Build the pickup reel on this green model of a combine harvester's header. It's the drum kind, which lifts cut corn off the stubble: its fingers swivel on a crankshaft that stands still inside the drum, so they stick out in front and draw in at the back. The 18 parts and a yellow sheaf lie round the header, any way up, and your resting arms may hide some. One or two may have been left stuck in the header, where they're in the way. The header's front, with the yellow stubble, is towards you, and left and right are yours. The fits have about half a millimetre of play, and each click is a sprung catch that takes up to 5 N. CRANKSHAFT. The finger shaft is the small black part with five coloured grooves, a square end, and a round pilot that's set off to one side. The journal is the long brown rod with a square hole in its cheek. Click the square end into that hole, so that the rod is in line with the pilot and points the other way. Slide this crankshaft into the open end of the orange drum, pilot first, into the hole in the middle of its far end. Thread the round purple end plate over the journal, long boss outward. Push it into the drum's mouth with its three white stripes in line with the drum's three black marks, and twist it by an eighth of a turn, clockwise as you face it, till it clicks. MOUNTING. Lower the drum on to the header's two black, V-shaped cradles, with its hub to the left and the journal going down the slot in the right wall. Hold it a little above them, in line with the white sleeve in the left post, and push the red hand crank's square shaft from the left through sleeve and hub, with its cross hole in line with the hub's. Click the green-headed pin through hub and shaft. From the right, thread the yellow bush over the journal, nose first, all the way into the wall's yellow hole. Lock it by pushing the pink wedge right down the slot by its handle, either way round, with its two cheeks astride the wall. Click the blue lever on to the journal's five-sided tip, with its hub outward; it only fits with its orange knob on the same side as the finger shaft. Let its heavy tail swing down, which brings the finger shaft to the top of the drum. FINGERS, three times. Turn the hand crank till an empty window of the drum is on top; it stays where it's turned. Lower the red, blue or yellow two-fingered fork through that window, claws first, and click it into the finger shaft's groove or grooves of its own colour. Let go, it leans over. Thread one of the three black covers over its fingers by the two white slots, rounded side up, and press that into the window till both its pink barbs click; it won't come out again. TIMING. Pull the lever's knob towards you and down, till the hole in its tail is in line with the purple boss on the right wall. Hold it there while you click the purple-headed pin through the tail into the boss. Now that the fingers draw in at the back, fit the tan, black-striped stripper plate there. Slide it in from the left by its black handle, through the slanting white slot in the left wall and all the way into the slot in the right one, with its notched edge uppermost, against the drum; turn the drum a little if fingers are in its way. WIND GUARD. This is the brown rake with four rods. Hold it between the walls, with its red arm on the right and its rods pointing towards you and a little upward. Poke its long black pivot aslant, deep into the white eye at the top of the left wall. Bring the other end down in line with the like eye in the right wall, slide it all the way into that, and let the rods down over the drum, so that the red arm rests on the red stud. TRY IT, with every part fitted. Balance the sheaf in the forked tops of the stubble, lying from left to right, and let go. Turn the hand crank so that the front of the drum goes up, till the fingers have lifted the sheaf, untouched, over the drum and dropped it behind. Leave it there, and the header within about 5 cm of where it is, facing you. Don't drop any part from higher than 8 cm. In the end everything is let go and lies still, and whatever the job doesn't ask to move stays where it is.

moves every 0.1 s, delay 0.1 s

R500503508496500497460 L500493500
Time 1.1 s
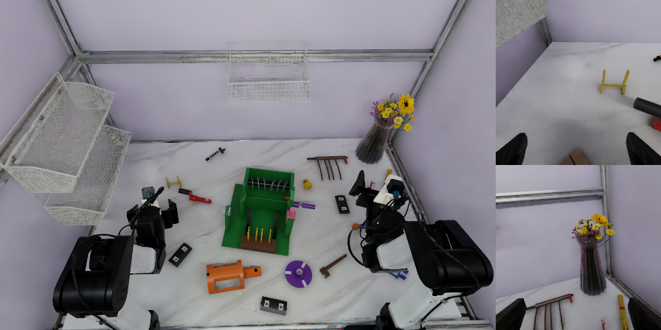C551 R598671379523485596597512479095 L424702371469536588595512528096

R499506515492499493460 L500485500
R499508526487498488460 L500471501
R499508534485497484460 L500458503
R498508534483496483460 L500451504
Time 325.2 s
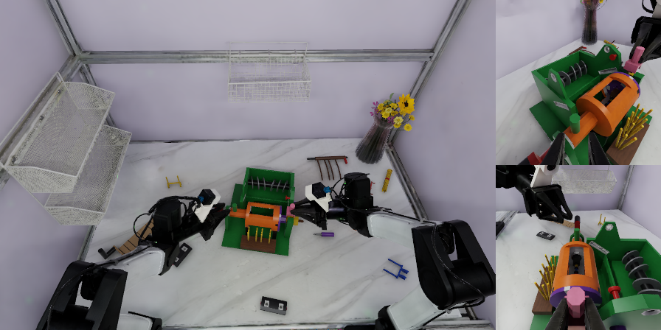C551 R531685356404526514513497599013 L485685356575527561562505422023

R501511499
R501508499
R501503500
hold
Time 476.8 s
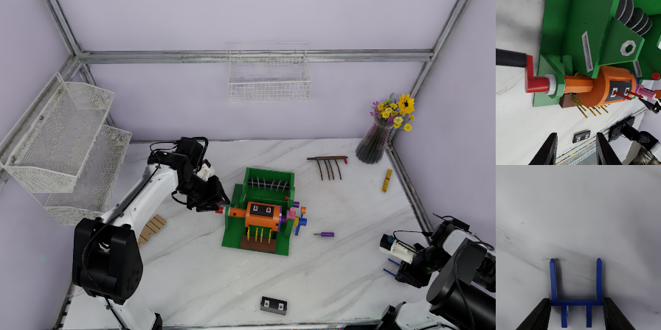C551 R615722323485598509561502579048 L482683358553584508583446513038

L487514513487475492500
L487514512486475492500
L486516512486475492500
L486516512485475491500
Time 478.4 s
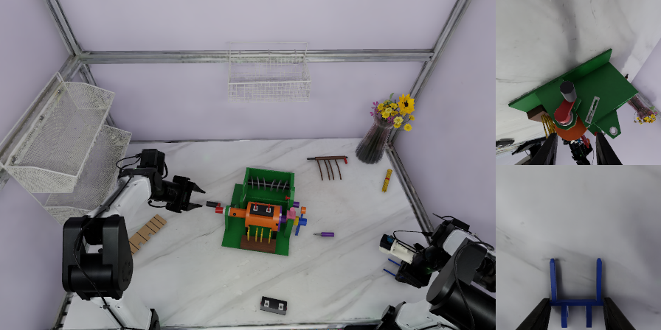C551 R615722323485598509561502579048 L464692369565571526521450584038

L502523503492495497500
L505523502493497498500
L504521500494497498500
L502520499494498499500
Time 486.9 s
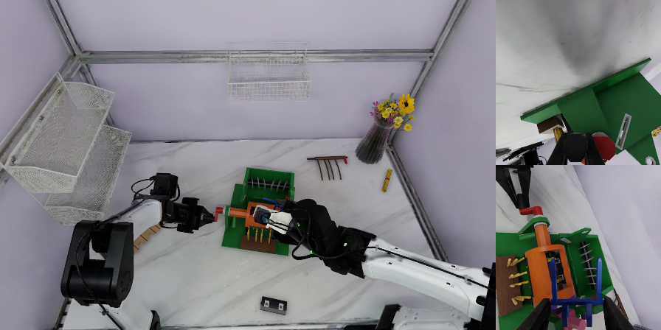C551 R518673349455551573535435567048 L471706360564572525515456589016

hold
hold
hold
hold
hold
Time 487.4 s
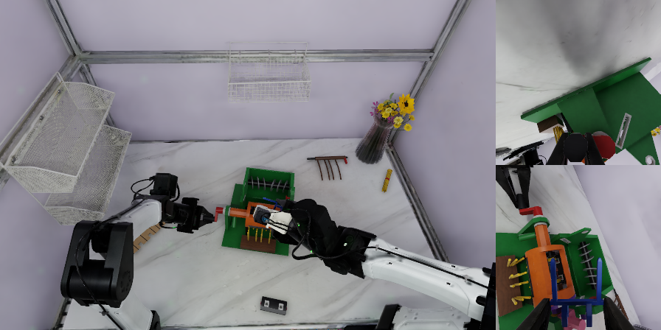C551 R518673349455551573535435567048 L471706360565572525514456589016

hold
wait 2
L500500500500500500522
L500501501500499501522
L498499500500499501519
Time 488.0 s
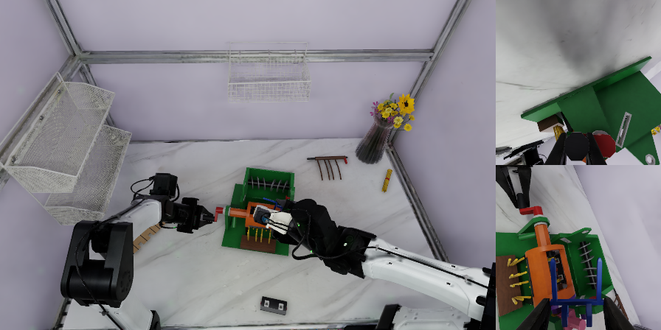C551 R518673349455552573535435567048 L472705359566571524515456589036

L495499501
L490495500
L487492499
L484488499501499503500
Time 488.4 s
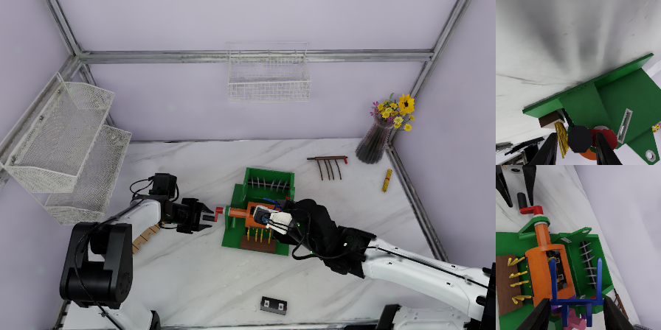C551 R518673349455552573535435567048 L471704359566571524514456589037

L483486499501499503500
L491478500503502502500
L499471501504504502500
L517461502507508500500
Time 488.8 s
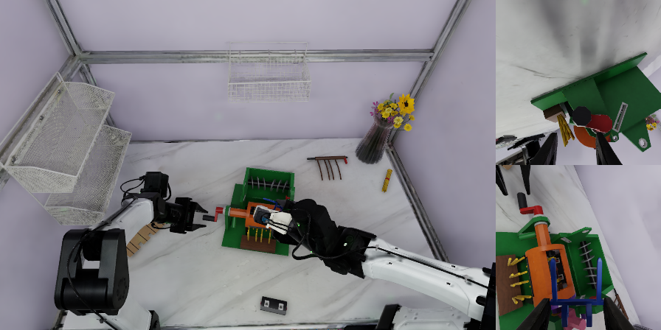C551 R518673349455552573535435567048 L467700357566571524514456589037

L531456502509511499500
L543452498510513498522
L547451495510514497522
L545450491509512497511
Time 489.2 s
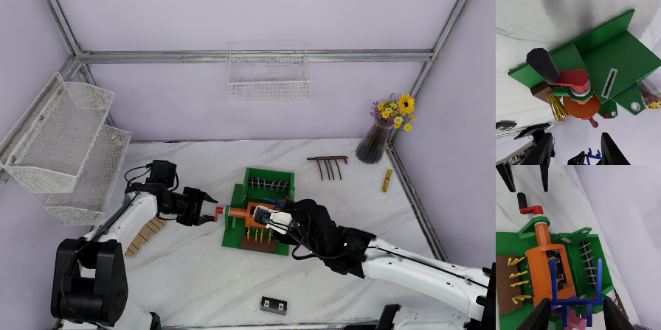C551 R518673349455552573535435567048 L480684356572566520526447580059

L544450489509511496500
L539453486508510496500
L535456485507509496500
L528464488505507497500
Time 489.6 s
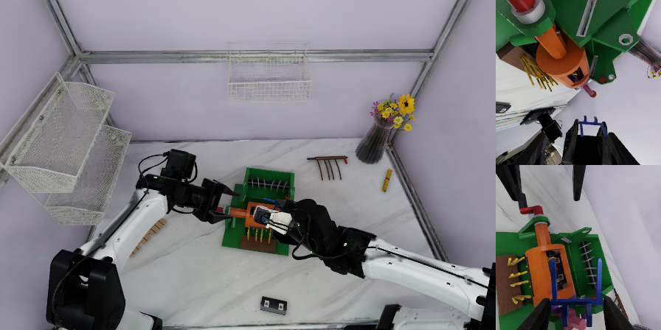C551 R518673349455552573535435567048 L492671351578561515534439571059

L524471490504505497500
L518481495503502498500
L514489500
L511492504503499500500
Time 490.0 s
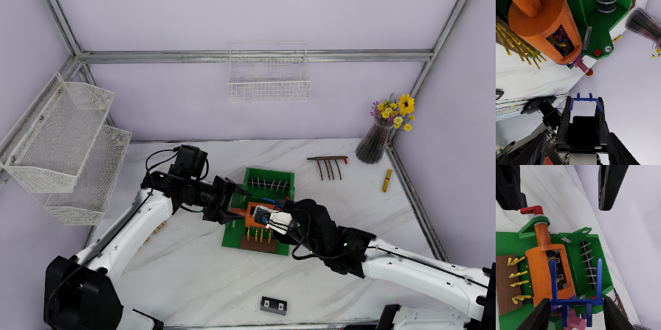C551 R518673349455552573535435567048 L500664346581558509538436567059

L510492507504498500500
L509494510504498500500
L510496512505497500500
L510497513505497500500
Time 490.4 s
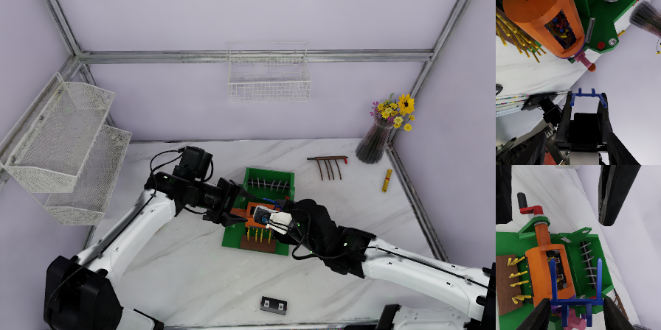C551 R518673349455552573535435567048 L503664344582557508539436567059

L508498514505496500500
L505499514504496501500
L503501514504496501500
L502501513504496502500
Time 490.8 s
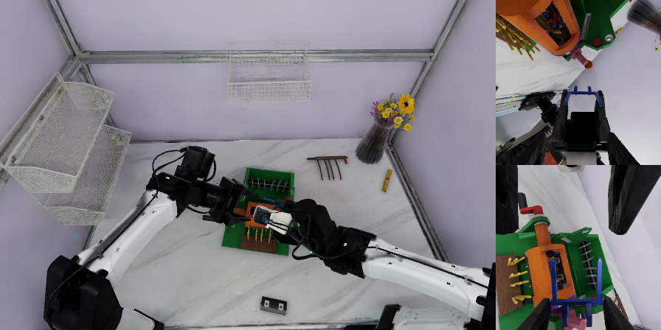C551 R518673349455552573535435567048 L504663344582556508538435566059

L502501513504496502500
L502502513503496502500
L502502511503497502500
L502502509502498501500
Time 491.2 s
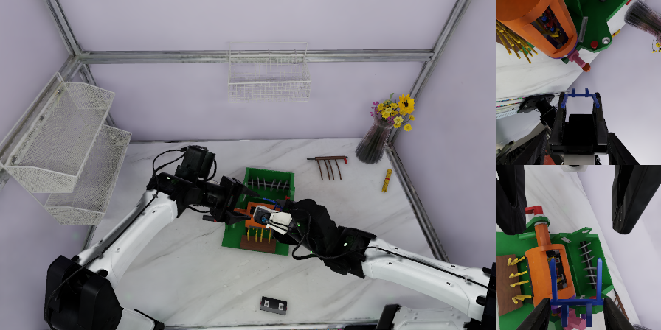C551 R518673349455552573535435567048 L504663346582557510537434565059

L501501506
L501499504
L500498502
L500498501
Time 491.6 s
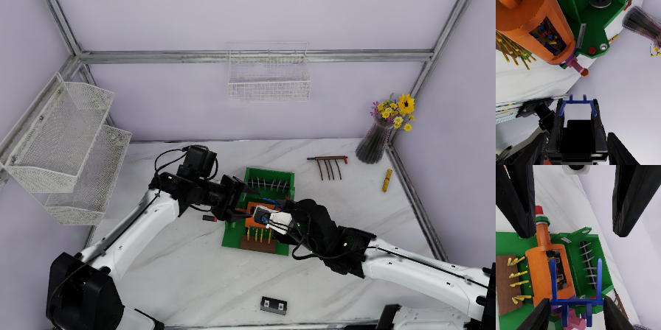C551 R518673349455552573535435567048 L505663348581557513537434565059

hold
hold
hold
L507505501
L513509502
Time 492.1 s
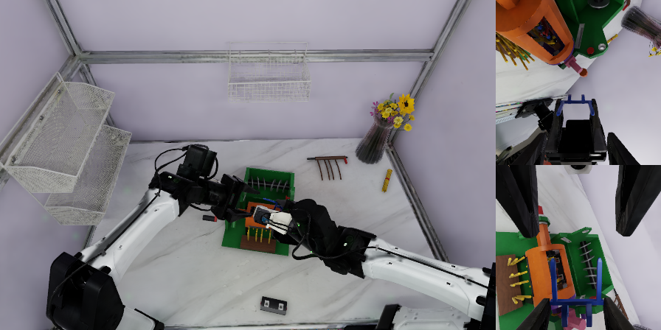C551 R518673349455552573535435567048 L505663348581557513537433565059

L513510502
L513511502
L510511502
L509513501
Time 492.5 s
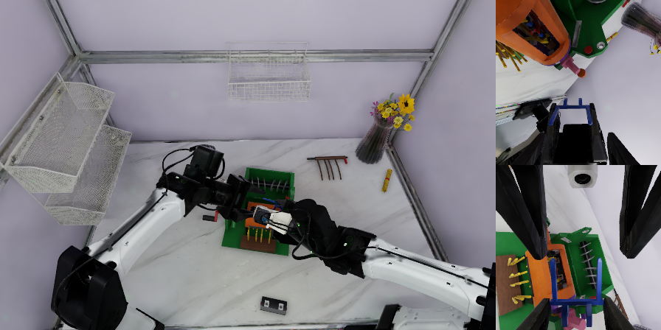C551 R518673349455552573535435567048 L509664349582556512537432564059

L508514500
L507515500
L507515499
L505514500498498501500
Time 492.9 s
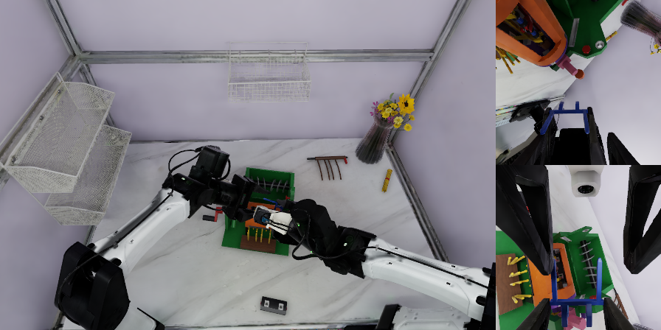C551 R518673349456552573535435567048 L512665349582556512536432564059

L504515500
L503515501498498502500
L502515501
L500514501
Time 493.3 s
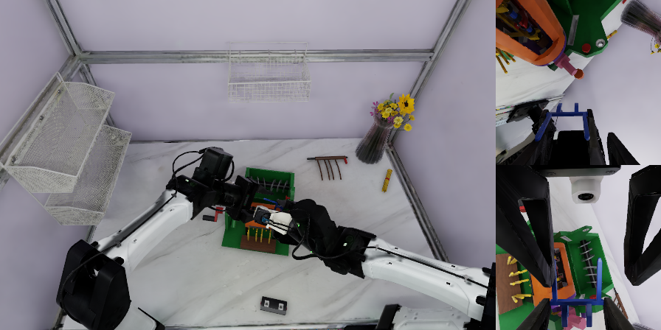C551 R518674349456552573535435567048 L514666349583555512536432565059

R499498500 L498513501
R499498499 L498513500
R499498500 L498513500
R499498500 L498513500
R499498500 L498512500
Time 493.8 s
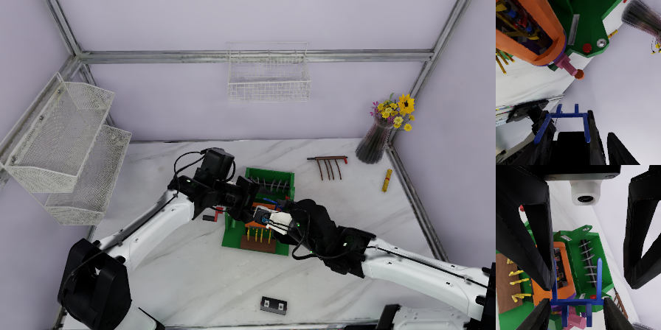C551 R518674349456553573534435568048 L515667349583555512535432565059

R499497500 L497510500
R499495500 L497508501
R499495500 L497507501
R498495500 L497507501
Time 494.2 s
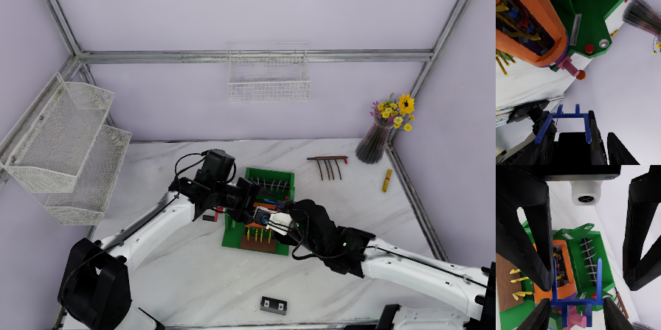C551 R518675349457554573534435568048 L515668349583555512536432565059

R498495500 L498506500
R498495500 L498506500
R499495500 L498506500
R499495500 L497505501
R499495500 L498504501
R502504499 L501493498501502498500
R504507500499501497490 L502488496501503496500
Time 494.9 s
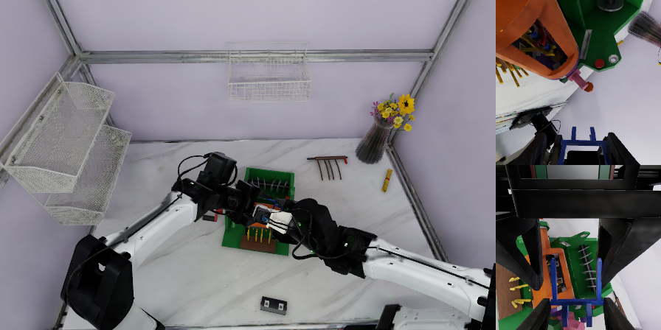C551 R517672349453550573535435567048 L514673350579560514537436567059

R504507500499501497490 L502488495501503496500
R504506500499501497490 L503488495501503496500
R504507500499501497490 L503488496501503496500
R504506500499501497490 L503489496501502496500
R504506500499501497490 L502489496501502497500
